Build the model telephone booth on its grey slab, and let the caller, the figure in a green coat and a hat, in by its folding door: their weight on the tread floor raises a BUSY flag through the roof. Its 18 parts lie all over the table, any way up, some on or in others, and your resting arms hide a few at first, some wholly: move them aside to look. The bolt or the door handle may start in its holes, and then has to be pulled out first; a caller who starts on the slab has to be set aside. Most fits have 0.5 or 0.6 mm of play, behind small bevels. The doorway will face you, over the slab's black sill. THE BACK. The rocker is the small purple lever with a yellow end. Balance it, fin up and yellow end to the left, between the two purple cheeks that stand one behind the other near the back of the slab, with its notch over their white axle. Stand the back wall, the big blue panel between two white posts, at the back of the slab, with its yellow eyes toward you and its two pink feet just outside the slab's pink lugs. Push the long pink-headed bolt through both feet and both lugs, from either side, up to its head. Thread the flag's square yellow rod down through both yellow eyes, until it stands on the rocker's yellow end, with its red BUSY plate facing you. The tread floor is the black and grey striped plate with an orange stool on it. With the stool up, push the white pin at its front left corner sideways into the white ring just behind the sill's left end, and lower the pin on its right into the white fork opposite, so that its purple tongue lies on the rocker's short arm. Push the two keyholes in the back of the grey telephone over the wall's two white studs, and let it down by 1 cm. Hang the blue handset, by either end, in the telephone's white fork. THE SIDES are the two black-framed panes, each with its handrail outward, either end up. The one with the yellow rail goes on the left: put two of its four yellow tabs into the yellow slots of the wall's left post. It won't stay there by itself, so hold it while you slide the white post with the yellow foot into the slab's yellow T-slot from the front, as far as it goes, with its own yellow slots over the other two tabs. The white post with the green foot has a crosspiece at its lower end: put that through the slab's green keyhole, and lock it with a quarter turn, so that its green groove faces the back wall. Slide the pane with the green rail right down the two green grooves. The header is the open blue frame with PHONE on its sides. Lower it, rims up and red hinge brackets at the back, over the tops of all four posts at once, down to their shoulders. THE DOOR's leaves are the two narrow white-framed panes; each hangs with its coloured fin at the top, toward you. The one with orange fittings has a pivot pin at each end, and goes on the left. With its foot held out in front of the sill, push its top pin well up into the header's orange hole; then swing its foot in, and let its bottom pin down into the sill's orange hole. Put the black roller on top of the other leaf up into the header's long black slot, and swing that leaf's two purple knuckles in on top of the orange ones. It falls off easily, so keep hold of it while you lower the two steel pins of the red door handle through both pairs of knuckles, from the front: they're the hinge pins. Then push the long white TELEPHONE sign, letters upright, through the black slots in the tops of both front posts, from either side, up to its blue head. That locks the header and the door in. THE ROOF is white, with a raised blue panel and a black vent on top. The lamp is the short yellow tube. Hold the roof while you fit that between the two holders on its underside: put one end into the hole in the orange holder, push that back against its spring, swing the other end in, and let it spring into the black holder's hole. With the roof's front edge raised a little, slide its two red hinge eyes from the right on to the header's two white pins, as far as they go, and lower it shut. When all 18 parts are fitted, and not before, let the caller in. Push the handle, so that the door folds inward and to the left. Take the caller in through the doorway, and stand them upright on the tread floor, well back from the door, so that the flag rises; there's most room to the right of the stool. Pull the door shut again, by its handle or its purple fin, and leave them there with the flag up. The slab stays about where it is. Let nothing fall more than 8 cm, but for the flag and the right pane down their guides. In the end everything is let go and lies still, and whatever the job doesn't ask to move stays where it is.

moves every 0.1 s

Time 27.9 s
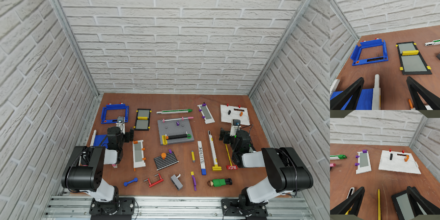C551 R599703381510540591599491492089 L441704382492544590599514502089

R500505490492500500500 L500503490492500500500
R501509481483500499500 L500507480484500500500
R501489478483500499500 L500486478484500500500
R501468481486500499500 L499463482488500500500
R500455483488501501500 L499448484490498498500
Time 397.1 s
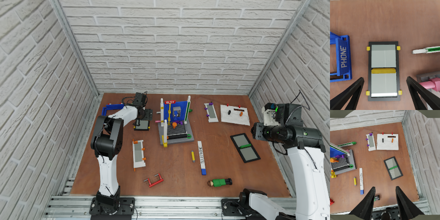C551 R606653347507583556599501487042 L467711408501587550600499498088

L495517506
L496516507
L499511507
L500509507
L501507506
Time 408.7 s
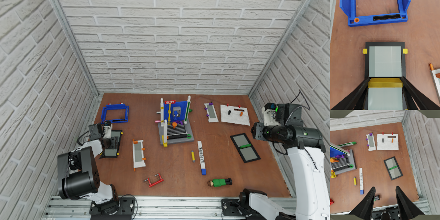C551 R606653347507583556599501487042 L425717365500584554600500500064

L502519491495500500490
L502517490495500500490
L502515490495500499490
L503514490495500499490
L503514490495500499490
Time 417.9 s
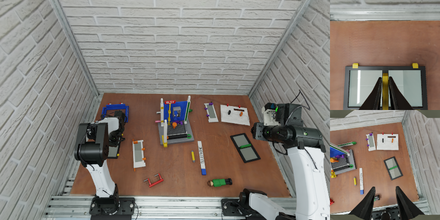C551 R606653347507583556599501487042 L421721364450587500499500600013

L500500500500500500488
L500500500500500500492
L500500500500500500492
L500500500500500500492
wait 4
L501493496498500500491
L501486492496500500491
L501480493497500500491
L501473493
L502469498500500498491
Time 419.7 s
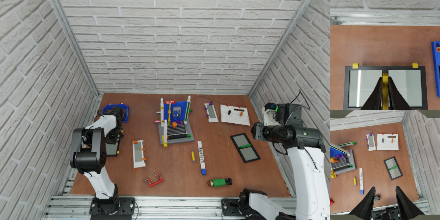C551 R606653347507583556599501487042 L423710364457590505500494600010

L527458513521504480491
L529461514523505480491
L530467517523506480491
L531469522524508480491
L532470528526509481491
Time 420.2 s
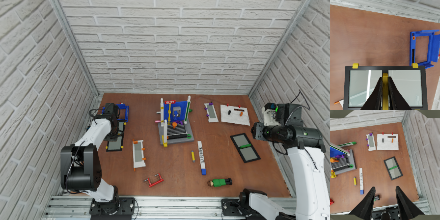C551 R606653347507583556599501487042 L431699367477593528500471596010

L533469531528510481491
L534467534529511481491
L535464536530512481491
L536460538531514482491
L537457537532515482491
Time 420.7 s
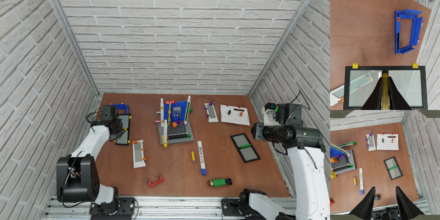C551 R606653347507583556599501487042 L441694374498585552501448586010

L537453536532516483491
L537450536533516484491
L537448537535517486491
L538447537536518486491
L540449537536520487491
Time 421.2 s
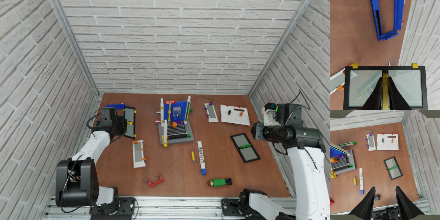C551 R606653347507583556599501487042 L449689382516570569501430571010

L541448537536521487491
L544452533536522488491
L547458528535523488491
L549460519534525489491
L548456514535525489491
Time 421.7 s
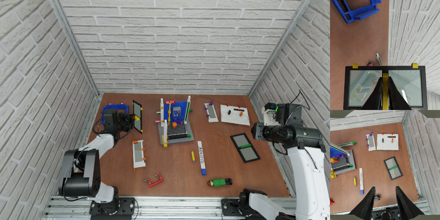C551 R606653347507583556599501487042 L462686390540544580503412547010

L547453506536526490491
L547452500536527490491
L546454491535527491491
L545455484535528492491
L541458479533526494491
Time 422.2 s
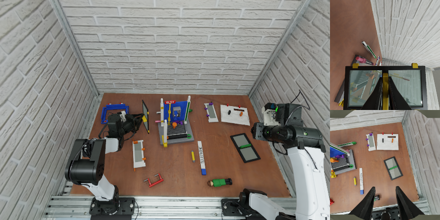C551 R606653347507583556599501487042 L474684389562519576502403523010

L537460476532524495491
L532470481528519496491
L529481486524516496491
L525491491518513497491
L522495493515510497491
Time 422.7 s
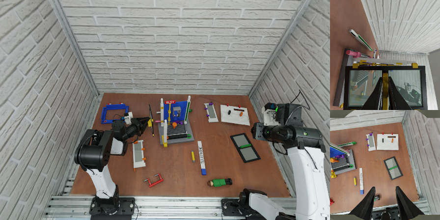C551 R606653347507583556599501487042 L482687386573506568501400508010

L520494494513509498491
L519494495513509498491
L516489495512507498491
L515487497511506498491
L514485498510506498491
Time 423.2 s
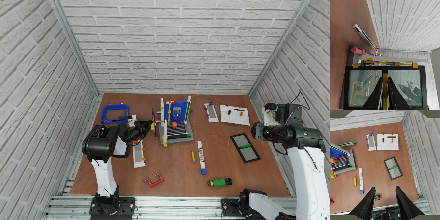C551 R606653347507583556599501487042 L486694385575506566501400508010

L512484498509505498491
L513485500508504498491
L515483501509504498491
L515483502509504498491
L515482502509504498491
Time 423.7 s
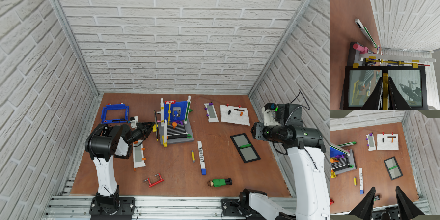C551 R606653347507583556599501487042 L488697384576507565501400510010

L515479503510504498491
L516478502511505497491
L516479502510505497491
L513479501510505497491
L511477502510504497491
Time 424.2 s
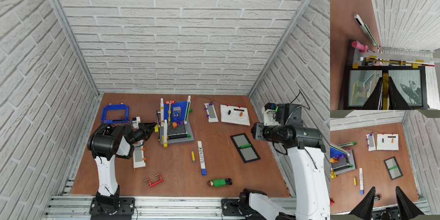C551 R606653347507583556599501487042 L491698384577508564501401510010

L509476502511504498491
L509476502511504498491
L509476502511504498491
L509476502511504498491
L507478501510504498491
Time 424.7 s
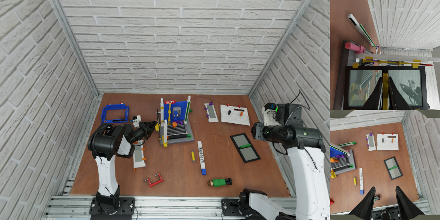C551 R606653347507583556599501487042 L492695385577504564501400506010

L504484499507503498491
L503490498505503499491
L502494498502502499491
L501497499
hold
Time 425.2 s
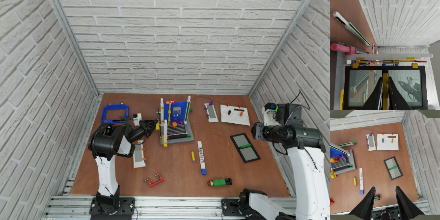C551 R606653347507583556599501487042 L493692385579500562499400500010

hold
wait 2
L504500501
L508500502
L509500502
L508501502
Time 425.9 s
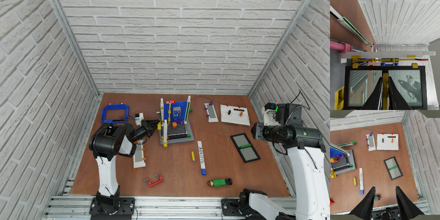C551 R606653347507583556599501487042 L496691384580499560499400499010

L506503503499497501491
L505503505499497501491
L503504505498497501491
L503504505498497501491
L504506505498497501491
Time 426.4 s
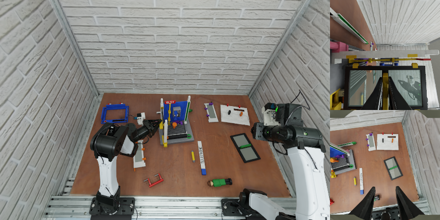C551 R606653347507583556599501487042 L499690385580498560499400499010

L504506504498497501491
L501506504498497501491
L498507504497497501491
L497507504497497501491
L497507504497497501491
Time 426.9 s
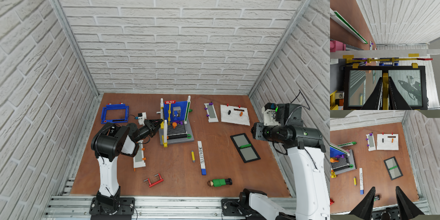C551 R606653347507583556599501487042 L500690385580498560499400499010

L497507504498497501491
L498506503498498501491
L499505502
L499504501
L500503500
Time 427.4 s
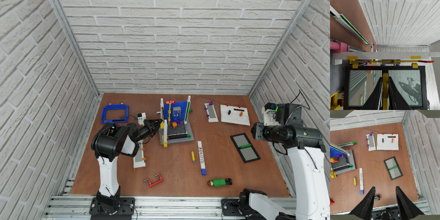C551 R606653347507583556599501487042 L499691386579500562499400501010

L500502500
hold
hold
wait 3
L499500501
L498500503501499500491
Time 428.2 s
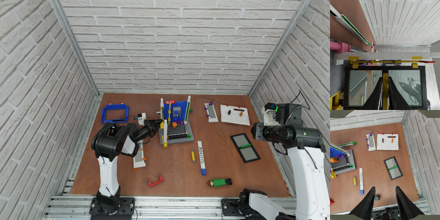C551 R606653347507583556599501487042 L499692386579500562500400501010

L498500504
L498500504501499501491
L498499503
L499499503
L499499502
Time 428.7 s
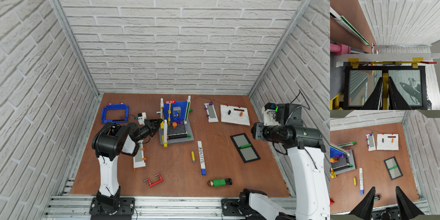C551 R606653347507583556599501487042 L499692387579500562500400500010

L498499503
L498500502
L498500502
L498500502
L498500502
L498501502
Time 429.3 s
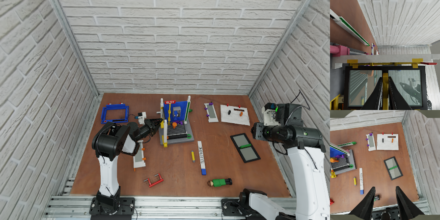C551 R606653347507583556599501487042 L500691387579500562501400500010

L498501502
L498501502
L498500502
L498500502
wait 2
L500500501
hold
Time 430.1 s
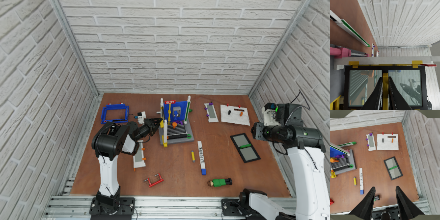C551 R606653347507583556599501487042 L499692388578500562501400500010

L500500502
L500500502
L500500503
L500500502
hold
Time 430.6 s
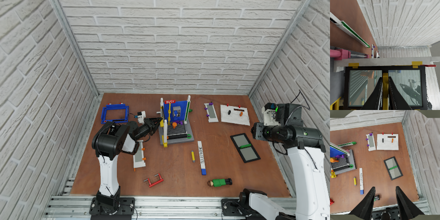C551 R606653347507583556599501487042 L499691389578500563501400500010

hold
hold
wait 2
R499498515505502497460
R498495530510504494460
R498495534511505493480
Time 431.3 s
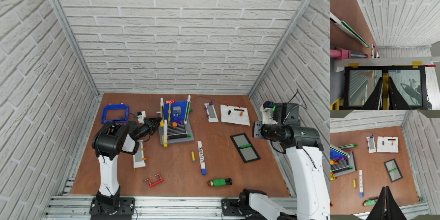C551 R604652351508580559599498488000 L499691389578500562501400500010

R492500537511505494500
R486503538511504495500
R479505540511503495500
R484503533510503496500
R482504530510503497500
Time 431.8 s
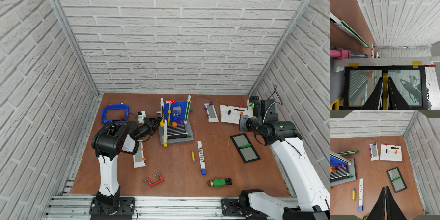C551 R597656363512575566599493489000 L499691389578500562501400500010

R478506527509503498500
R470509529509501498500
R477508525507502498500
R476509522508502499500
R473508520509502499500
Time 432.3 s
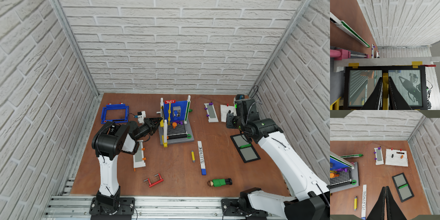C551 R585660371512570570599491492000 L499691389578500562501400500010

R465511520509501499500
R472509518508502500500
R472509515508503500500
R470509513509503501500
R463512512510501501500
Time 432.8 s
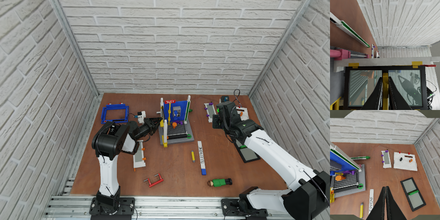C551 R571666375510566575599490495000 L499691389578500562501400500010

R471511510508502501500
R471510507509502501500
R469509505510502502500
R462512503510501502500
R470511503508502502500
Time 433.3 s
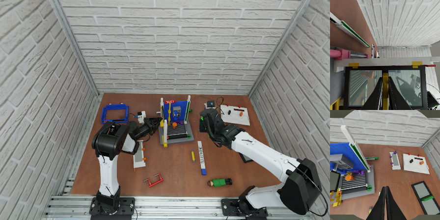C551 R557673376506561579600491499000 L499691389578500562501400500010

R471510501509503502500
R470510498510503503500
R464513494510502503500
R471511496508502503500
R473511493508502503500
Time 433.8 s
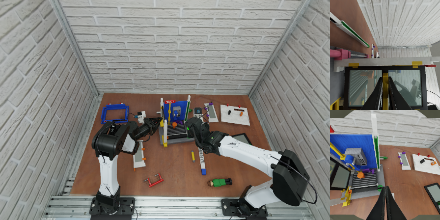C551 R543679373503555583600492502000 L499691389578500562501400500010

R473510490509502504500
R468514485509501504500
R474513488508501503500
R476513487508501504500
R476512484508501504500
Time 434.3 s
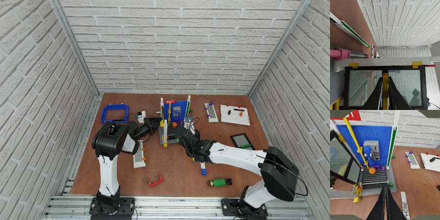C551 R532684368498550587600495506000 L499691389578500562501400500010

R474513481508500504500
R472514479508500505500
R472513478509500506500
R478509483509501507500
R476510484509500508500
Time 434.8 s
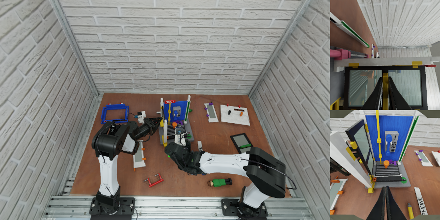C551 R520690359490544589599498512000 L499691389578500562501400500010

R474512487509499509500
R472513487509498509500
R472520491508497507500
R475522497508498505500
R482517501507499504500
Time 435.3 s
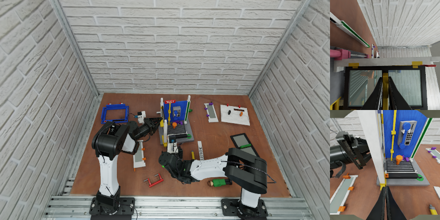C551 R509700355482537591598504518000 L499691389578500562501400500010

R487517501505499502500
R490513501505499501500
R493511500504500500500
R494512501503499499500
R495510503503499499500
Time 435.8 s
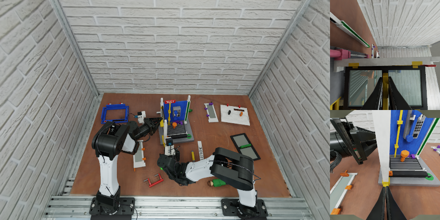C551 R506706356481535592598503520000 L499691389578500562501400500010

R495508503
R497508505501500498500
R497506506
R497505508
R499506510500501499500
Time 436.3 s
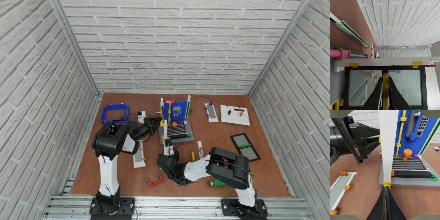C551 R505709357480534592598502520000 L499691389578500562501400500010

R500508510
R499505507
R498503504
R497502503
R497501502
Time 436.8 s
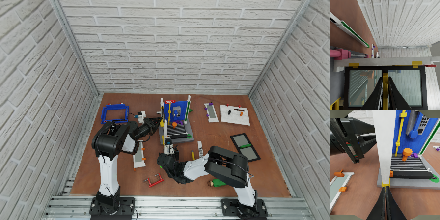C551 R505710359481535592598501520000 L499691389578500562501400500010

R498501502
R499501502
hold
hold
hold
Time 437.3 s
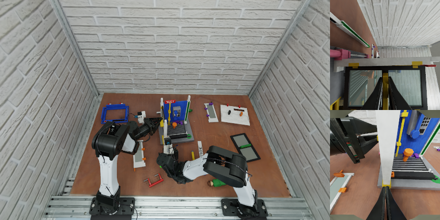C551 R505710359481535592598501520000 L499691389578500562501400500010

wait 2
R500500503
R500501505
R500500507
R499501507
R498500506
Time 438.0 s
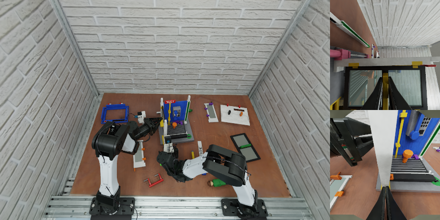C551 R505710362482534592598501519000 L499691389578500562501400500010

R497500506500500499500
R498500506
R498501507
R500501507
R499502507
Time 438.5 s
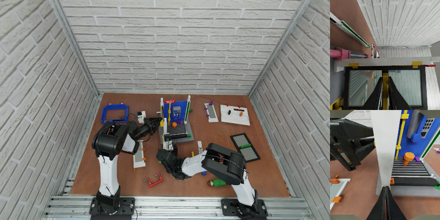C551 R504710365483534593598501518000 L499691389578500562501400500010

R499502506
R498502506
R498502506
R498501507
R498501507
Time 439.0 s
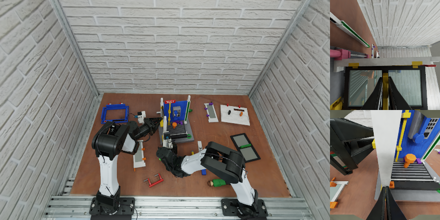C551 R504710367483534592598500518000 L499691389578500562501400500010

R499501507
R498500509
R499500511
R499499510
R500499508
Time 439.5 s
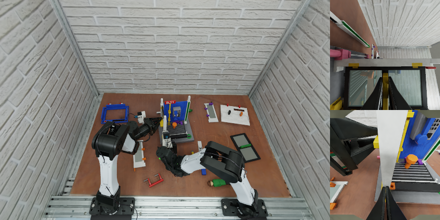C551 R504711368483534592598499519000 L499692389578500563500400501010

R500500500500500500500
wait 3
R501499495
R502498488
R504497483
R506495479
R506492476
R506486477
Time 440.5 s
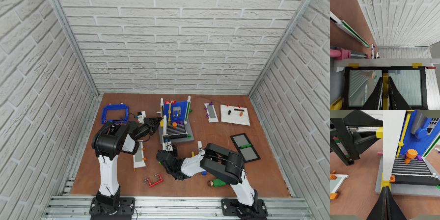C551 R504712363482536592598497520000 L499692389578500562500400500010

R506483480501502503500
R507485485501502502500
R507488487
R508490487
R507489486
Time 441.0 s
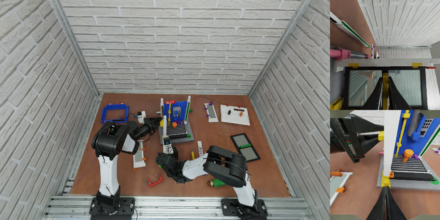C551 R505710359482535592598497520000 L499691389578500562500400500010

R506488485
R506487485
R507489488
R507491491
R507492494
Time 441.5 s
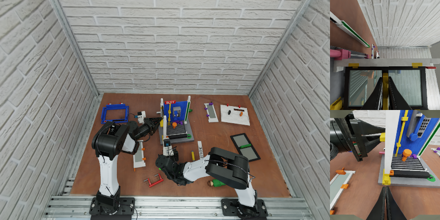C551 R505709357482535592598497520000 L499691389578500562500400500010

R506492494
R506492494
R506492494
R504492495
R502495497
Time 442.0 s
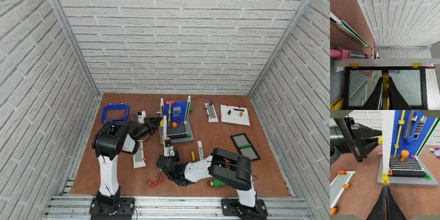C551 R506707355483534592598499519000 L499691389578500562500400500010

R501499499
R501502500
hold
hold
hold
L500500500500500500528
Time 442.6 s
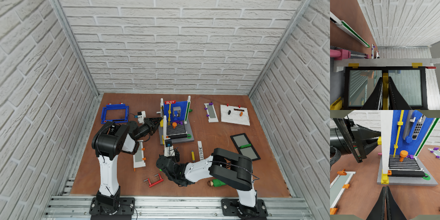C551 R507707355483534592598499518000 L499691389578500562501400500013

L500500500500500500528
L500500500499500499521
L500500500497500498500
L500500500496500497500
L500500500496500497500
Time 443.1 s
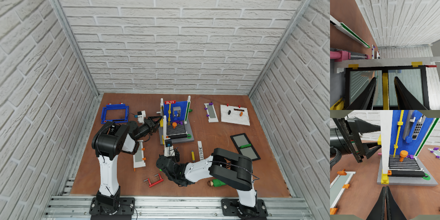C551 R507707355483534592598499518000 L499691389578500562502400498036

L500500500497500498500
hold
L495500497
L491501493
L486501489
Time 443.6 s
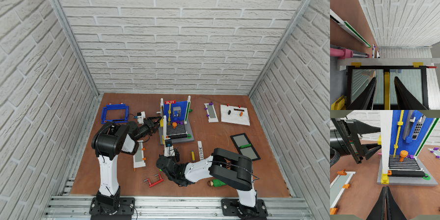C551 R507707355483534592598499518000 L497693388578502563501400502036

L484498488
L486492488503501500500
L489488489505501499500
L492487490505502499500
L493484491506502499500
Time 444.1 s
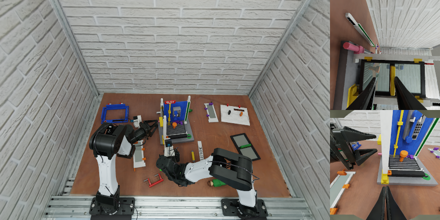C551 R507707355483534592598499518000 L492696385577504563501400505037

L493483492506501500500
L492484491505501500500
L493484492506501500500
L496485495506501500500
L498486496505501500500
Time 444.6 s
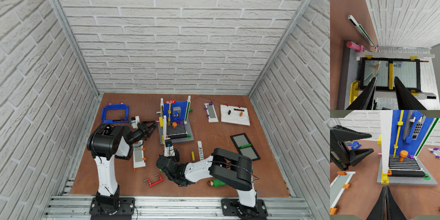C551 R507707355483534592598499518000 L490695383577503564501400504037

L499486497505502500500
L499486497505501500500
L499487497505501500500
L499489498505501500500
L500493499503501500500
